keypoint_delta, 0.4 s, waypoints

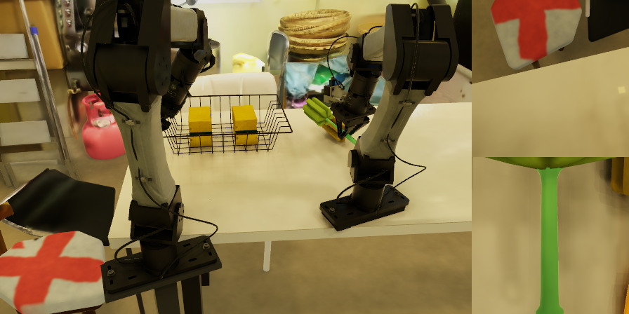R 289 475 880, -7 97 23, 91 -3 42, 19. L -184 381 737, -53 85 6, 14 2 99, 77. Camera 557, 0 53 85, 100 0 0

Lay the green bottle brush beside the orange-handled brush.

R506543500509501496474504482 L500500500501500504499500495
